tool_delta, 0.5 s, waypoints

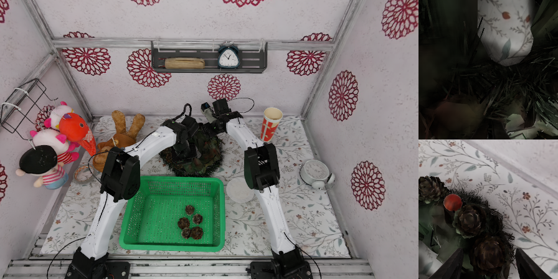R 8 790 730, -36 78 50, 81 0 59, 64. L -83 823 560, 16 98 8, 97 -17 15, 0. Camera 873, 1 76 65, 100 -1 0

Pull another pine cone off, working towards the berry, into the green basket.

R497499504501499499460 L496491528504497500500
